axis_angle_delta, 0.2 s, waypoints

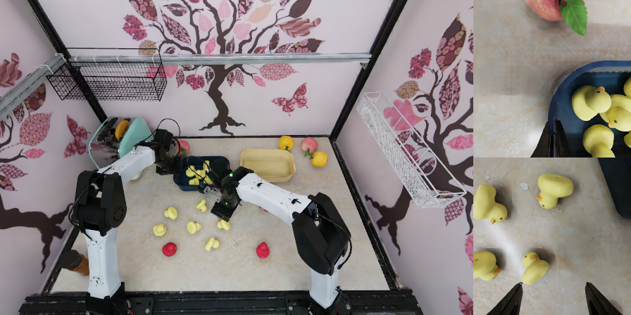R 294 -14 87, 14 19 -97, 89 -45 4, 67. L 501 205 51, 34 -10 -93, 2 -99 12, 6. Camera -64 -53 796, 65 -1 -76, -2 -100 0

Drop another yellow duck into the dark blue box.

right position: -2.1 -0.5 0.0; rotation: -0.01 0.47 0.88 3.4; gripper: 6.7
left rotation: 0.67 0.67 0.32 0.1; gripper: 0.0
